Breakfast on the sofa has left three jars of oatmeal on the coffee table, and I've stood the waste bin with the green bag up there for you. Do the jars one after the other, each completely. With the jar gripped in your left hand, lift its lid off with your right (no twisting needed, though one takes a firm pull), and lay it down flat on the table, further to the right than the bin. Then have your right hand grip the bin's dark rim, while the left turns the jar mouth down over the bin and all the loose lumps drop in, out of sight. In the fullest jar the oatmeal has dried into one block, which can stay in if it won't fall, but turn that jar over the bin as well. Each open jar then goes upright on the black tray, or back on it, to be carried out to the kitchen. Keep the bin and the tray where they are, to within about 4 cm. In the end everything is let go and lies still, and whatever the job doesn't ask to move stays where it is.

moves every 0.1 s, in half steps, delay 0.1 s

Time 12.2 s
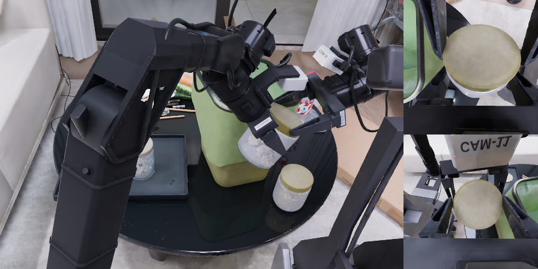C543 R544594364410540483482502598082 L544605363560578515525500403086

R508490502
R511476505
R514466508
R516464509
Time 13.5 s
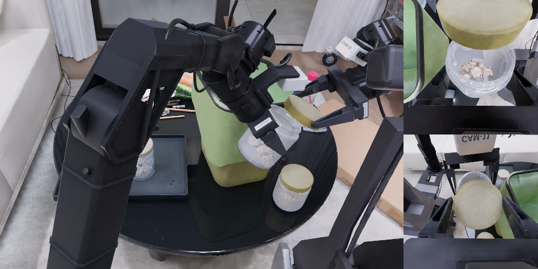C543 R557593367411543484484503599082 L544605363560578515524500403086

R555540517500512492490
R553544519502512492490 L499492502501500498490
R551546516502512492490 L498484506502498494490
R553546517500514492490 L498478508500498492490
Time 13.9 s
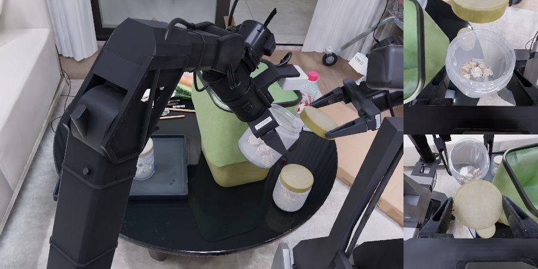C543 R567601371412547491491503600082 L544603363562577515524500403086

R553544519502512492490 L497476512502496492490
R551544518502512492490 L494458521504492487490
R549546520502512492490 L494440529505490481490
R532532511502508494490 L495450526506494485490
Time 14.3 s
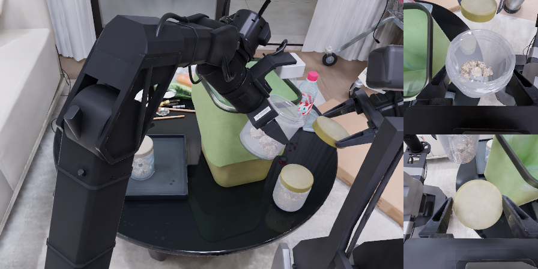C543 R576610374414552498499502600082 L543596366567572519528499404086

R529530514500508494490 L494452529509494484490
R532538519500510492490 L494448536506490479490
R528534518500510494490 L490454535507490481490
R528540520500510494490 L492452537510490480490
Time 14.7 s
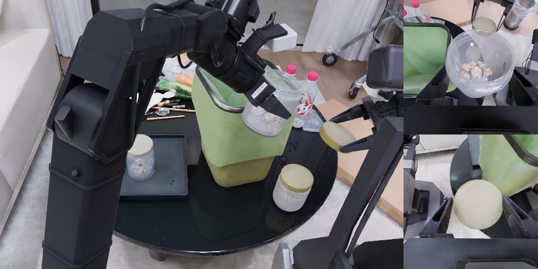C543 R582616377417555503505502600082 L542586372574562526533500406086

R530546527500510492490 L492450543509490475490
R524536519499508496490 L490466537509492484490
R521542522497510495490 L486470542509490484490
R522550531498512491490 L490462551508488477490
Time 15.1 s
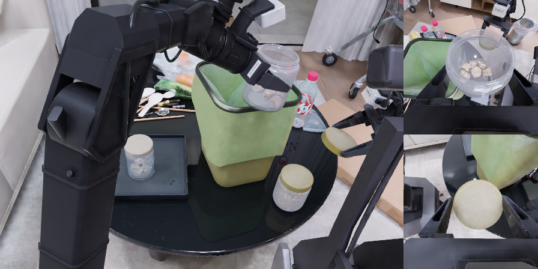C543 R586623381419558508511501599082 L541578379580550533539499408086

R522558541499514489490 L484464564513488475490
R517562542498514491490 L484474566513488475490
R511560544498512491490 L484486566510488478490
R508560546496512491490 L484492566512488480490
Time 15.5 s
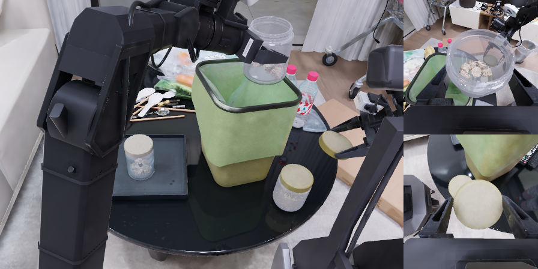C543 R590634389425564515520501598082 L539571392584531544547500412086

R501556550498512491490 L484496564512490480490
R496554553500512492490 L485500562512490480490
R490552551500512492490 L486506558509490484490
R486552552498510491490 L486508556508492486490
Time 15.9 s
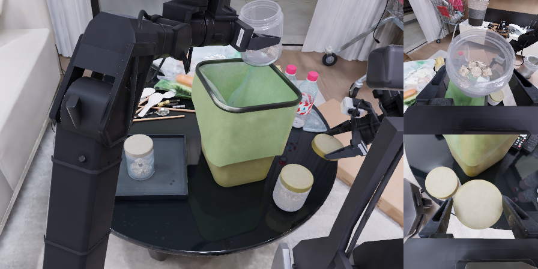C543 R590644399431569521529500596082 L536569403584516552552500415086

R484552551498510493490 L485510554510492486490
R483552553498510493490 L485508554510492486490
R484554551498510493490 L487508548510492488490
R484552551498510493490 L487510546510492488490
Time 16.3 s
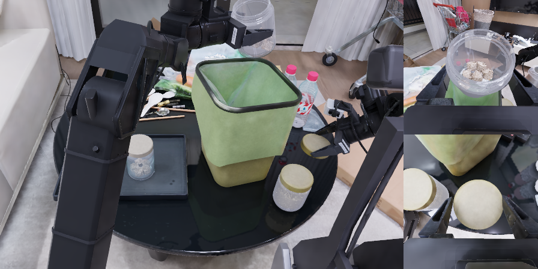C543 R587653410436573525537500593082 L534570413583505556556499417086

R486558544498510493490 L488508544509492490490
R487562540498508493490 L488508542509494490490
R490568530497506495490 L489506539508494492490
R492568523499504498490 L489506532508494494490
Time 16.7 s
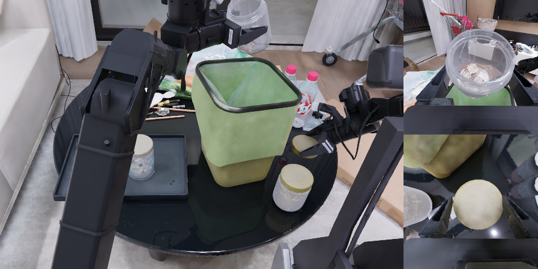C543 R585664418441576528542499591082 L533572420581496559559500419086

R494548513 L492502523505496495490
R496540507 L493500517504496495490
R498536506501502498490 L493498517504496495490
R498532506 L494498515505496497490
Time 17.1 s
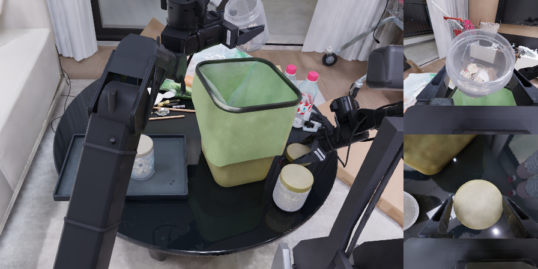C543 R585673419442577528543500590082 L532573424580493560560499420086

R497530503 L492500514505496497490
R498524501 L493500510
R498512501 L492500512503498497490
L491500516504496495490
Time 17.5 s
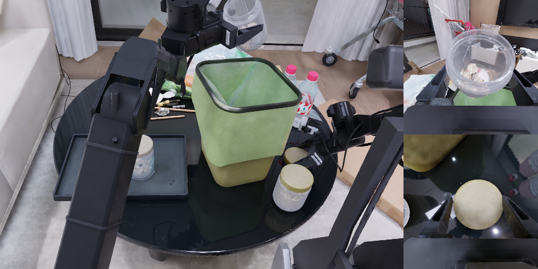C543 R585677419442577527543500590082 L532574426579491560561499420086

R499498504 L491500516503496497490
R499498504 L493502517503496497490
L493502517505496497490
L492502514505496497490
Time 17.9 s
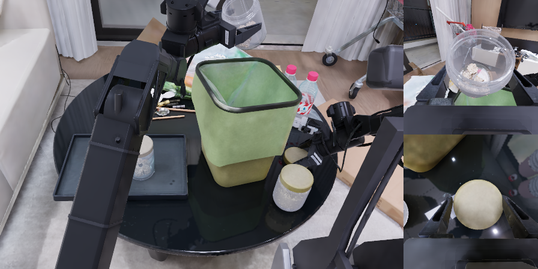C543 R585677420442577528543500590082 L531574428578488561562500421086

L493500510
L494496507
L495494503
L495496503
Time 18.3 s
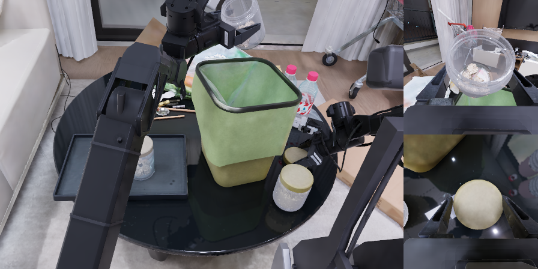C543 R585677420442577528543500590082 L531575429578488562562500422086

L495496503
L495496503
L496498501
hold
hold
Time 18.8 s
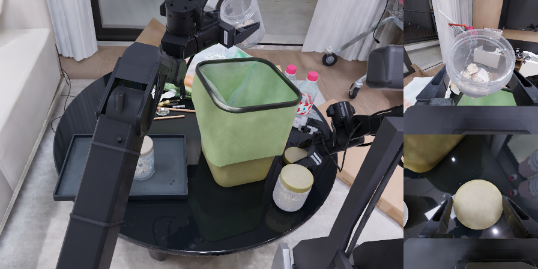C543 R585677420442577528543500590082 L531574429577487562563500422086

hold
hold
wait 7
R500500500500500500520
R500500500500500500520
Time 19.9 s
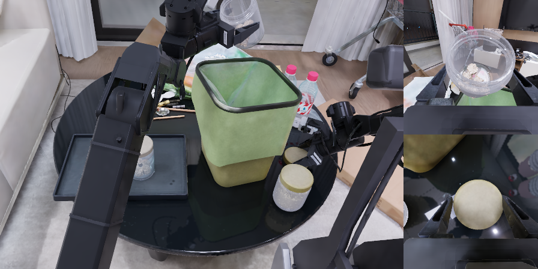C543 R584677420442577528543500590085 L531574429577487562563500422086

R500500500500500500515
hold
hold
hold
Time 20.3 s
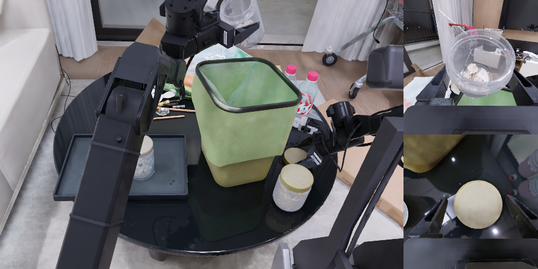C543 R584677420442577528543500590100 L531574429577487562563500422086

hold
R501492498
R501484498
R501468498
R499450498500502500500
R498422491502506501460
R497402481501508502460
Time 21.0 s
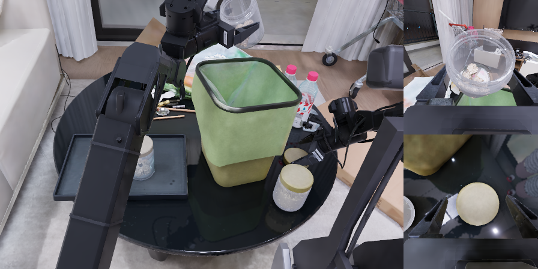C543 R585670419443577529546500589086 L531574429577487562563500422086

R496382470503510503472
R496374468504512501491
R496372462504512501500
R495374459505512504500
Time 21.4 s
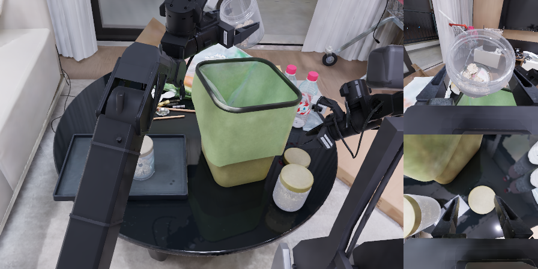C543 R584649413445576534553500585059 L531574429577487562563500422086

R497376458503514503500
R497376458504514501500
R495374459506514502500
R494376461505514504500
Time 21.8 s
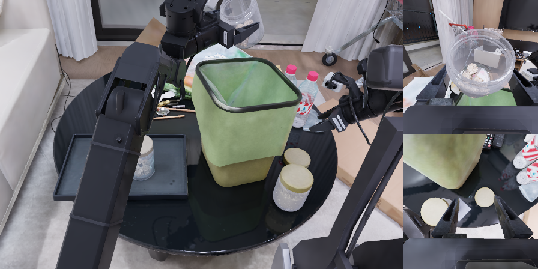C543 R583627406448575542562500578059 L531574429577487562563500422086

R489378466503518503500
R483378470503522503500
R471388486509526505500
R465402499509530505500
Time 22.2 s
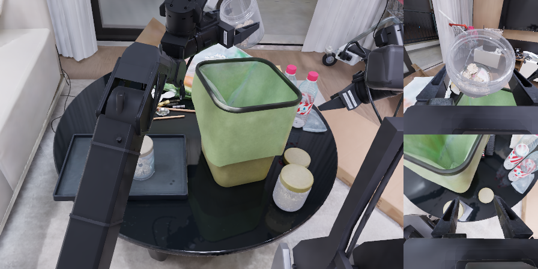C543 R581605401455573551575500566059 L531574429577487562563500422086

R456438517507530504500
R448464531507532504500
R463496521502518501500
R467514520500512500500
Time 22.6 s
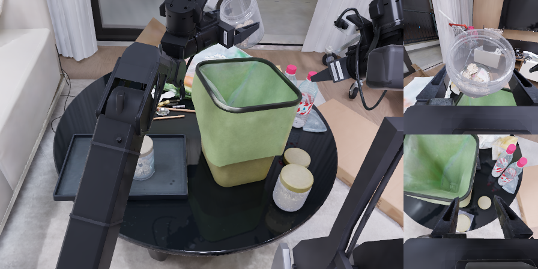C543 R572595405465569563587499549059 L531574429577487562563500422086

R476516527500518500500
R472516527500516500500
R477514516500508500500
R484514514500506500500
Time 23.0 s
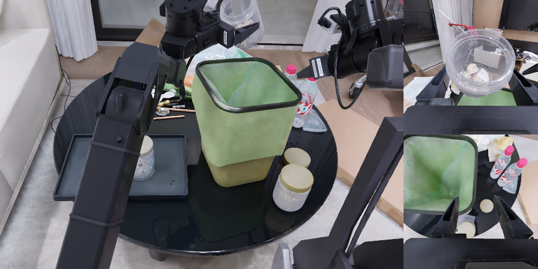C543 R569598410472569567592500539059 L531574429577487562563500422086

R487512515500506500500
R486510513500506500500
R489514511
R492510508500504500500
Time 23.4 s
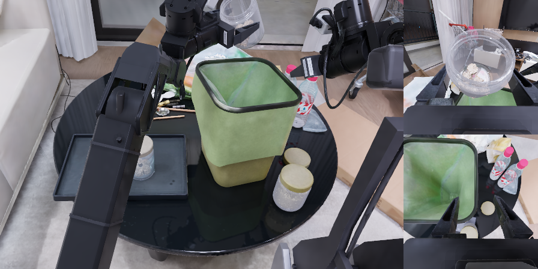C543 R566599413474568569594500535059 L531574429577487562563500422086

R493510509
R492510508500504500500
R492508508
R495508503
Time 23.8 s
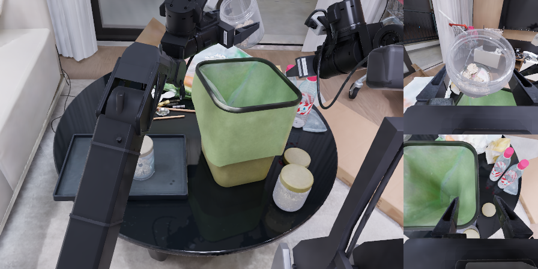C543 R565600415476567570595500532059 L531574429577487562563500422086

R498504501
hold
hold
R501504498
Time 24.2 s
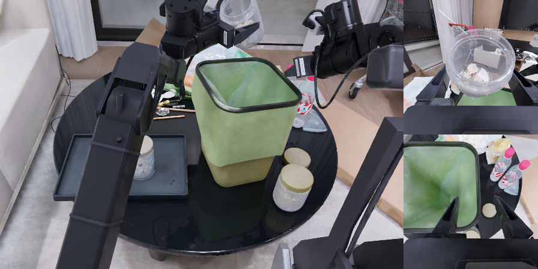C543 R565600415476567570595500532059 L531574429577487562563500422086

R501504498
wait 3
R498520506
R499534512
R499530510
R500528508499500498481
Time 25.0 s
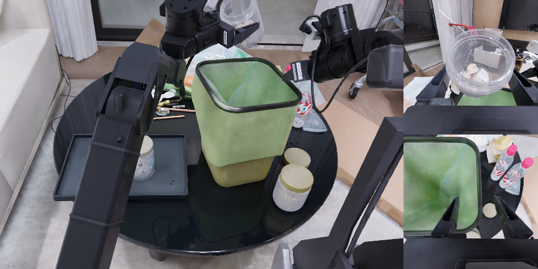C543 R564605416477568569595500532059 L531574429577487562563500422086

R499524510500500500481
R501524511500500500490
R504524509
R502516507
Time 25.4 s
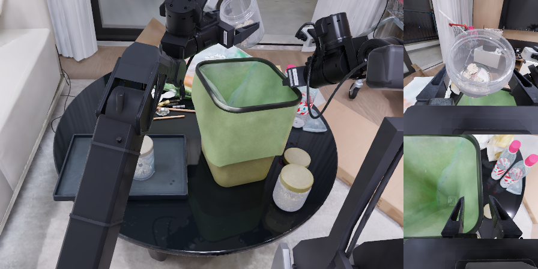C543 R564609417477568569595500532041 L531574429577487562563500422086

R500514506
R500514508
R500516508
R500516506
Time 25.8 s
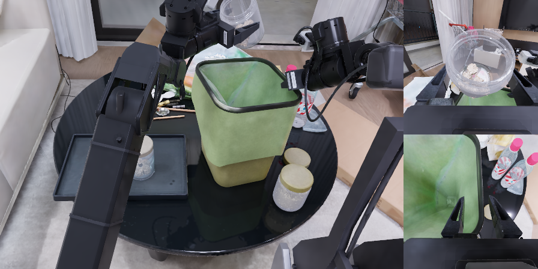C543 R564611418477568569595500532041 L531574429577487562563500422086

R501510504500500500460
R501504502500500500460
R501500502502498501474
R501500502502498501494
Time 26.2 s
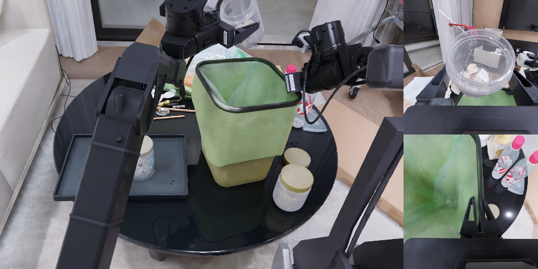C543 R564613418477568569595500532007 L531574429577487562563500422086

R501500502500500500494
R501500502500500500494
R501500504 L500500500526496520490
L500500500551492541490
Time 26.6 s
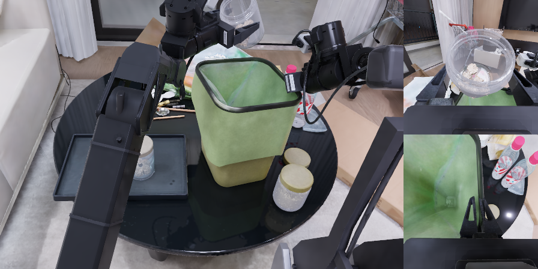C543 R564613419477568569595500532007 L531574429577487562563510423086

L500500500567488556490
L499502502574486562490
L502502501576486563490
L502500501578486563490
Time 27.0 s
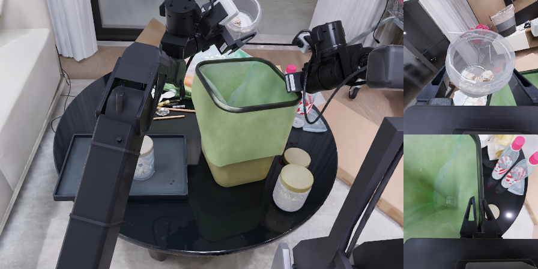C543 R564613419477568569595500532007 L530574429577487562551572452086

L500500500577486565490
L500502500578486563490
L500500500578486563490
L500500500578486563490
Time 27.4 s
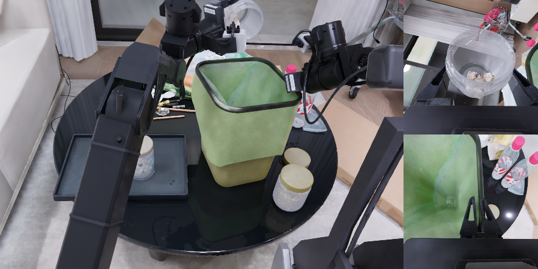C543 R564613419477568569595500532007 L530574429577486562509599510086

L502502501575486565490
L502502501577486565490
L500502500576486563490
L500500500578486563490
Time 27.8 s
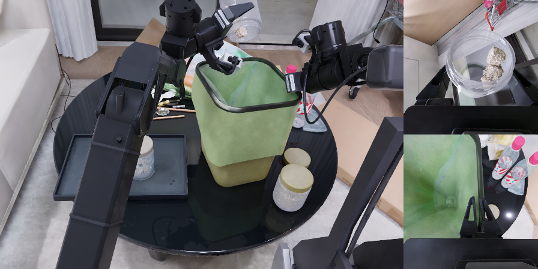C543 R564613419477568569595500532007 L530574429577487562462570561086

L502500501569488557490
L502502501561490550490
L502502501532494528490
L500502500507498506490
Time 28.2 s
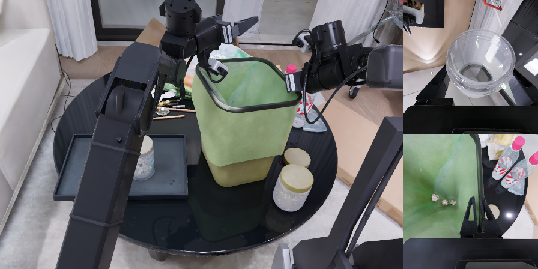C543 R564613419477568569595500532007 L530574429577487562441523578086

L502502501
L502502501
hold
hold
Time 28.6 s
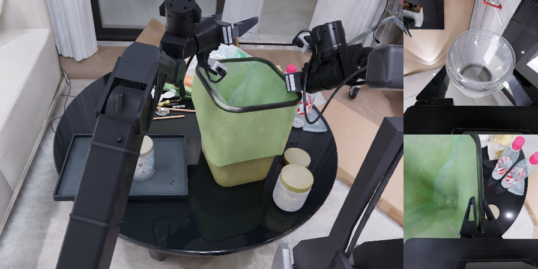C543 R564613419477568569595500532007 L530574429577486563441523577086

hold
hold
hold
L500502500478504481490
L500502500456508465490
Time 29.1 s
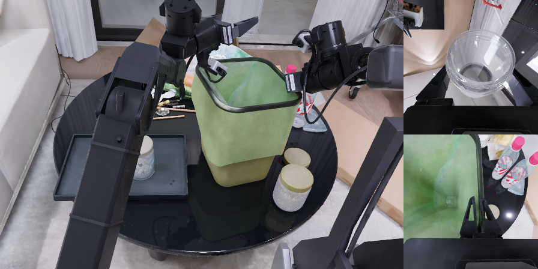C543 R564613419477568569595500532007 L530574429577486563443531576086

L500500500444512453490
L500502500436512447490
L502500501434512446490
L500500500436512447490
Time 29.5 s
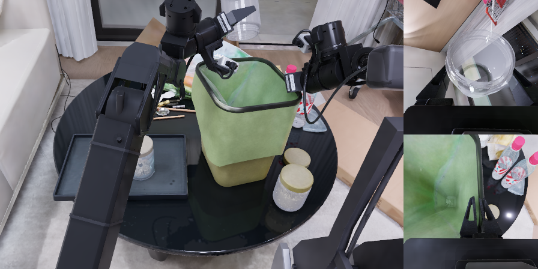C543 R564613419477568569595500532007 L530574430577487563471580553086

L500500500436512447490
L500500500434514446490
L500500500443512453490
L500500500449510459490
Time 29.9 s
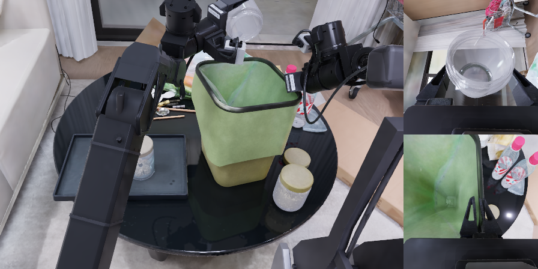C543 R564613419477568569595500532007 L530574430577487563509599510086

L480512497465506476490
L458520493482502491490
R500500500500500500540 L436526493483500495490
R500500500500500500540 L425530492481500495490
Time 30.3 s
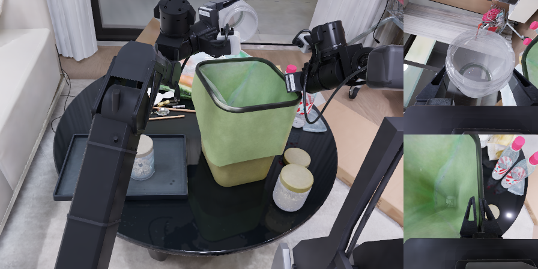C543 R564613419477568569595500532016 L524577428577490563522597489086

R501498498500500500540 L434526492485500496490
R501490498502500501522 L436528491483498495490
R501490498502500501509 L435530488481500495490
R500494500 L433530488483500495490
